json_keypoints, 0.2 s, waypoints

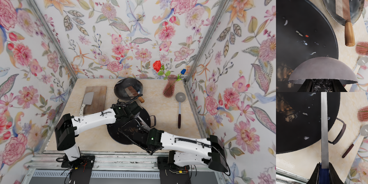R 146 -170 138, 60 -15 -78, 55 -63 55, 18. L 285 -37 145, 58 -17 -80, 58 -61 55, 31. Camera -124 -72 875, 64 0 -77, 1 -100 1
{"right": {"points": [73.7, -151.9, 231.8, 135.6, -158.1, 127.4, 156.5, -182.0, 148.2]}, "left": {"points": [215.9, -16.6, 241.2, 299.8, -52.4, 159.2, 270.2, -21.5, 131.3]}}

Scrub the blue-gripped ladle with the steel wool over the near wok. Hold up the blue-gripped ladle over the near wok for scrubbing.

{"right": {"points": [75.1, -150.6, 229.7, 143.2, -161.6, 131.0, 154.2, -174.2, 142.0]}, "left": {"points": [214.2, -30.6, 228.1, 288.3, -56.9, 136.9, 276.7, -44.6, 126.1]}}
